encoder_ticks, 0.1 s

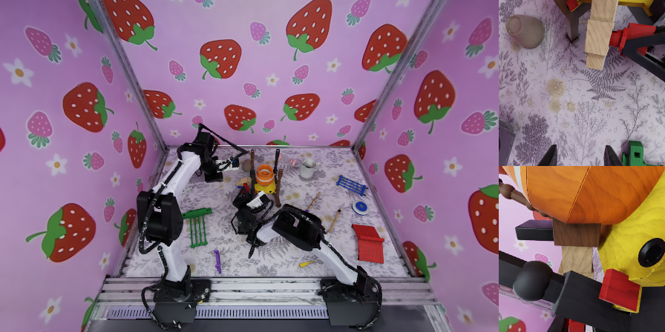R joints 60 139 71 70 59 61, 387 82 96, 100 1 2, 3 -46 -89, 19. L joints -11 106 98 -62 12 68, 411 187 173, 27 -28 -92, -96 -18 -22, 38. Camera -124 55 882, 64 0 -77, 0 -100 -1
2736,3635,2860,2845,2723,2742,19,1925,3259,3157,1346,2187,2823,38

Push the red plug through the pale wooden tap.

2731,3639,2869,2841,2719,2741,18,1925,3259,3157,1346,2187,2823,38
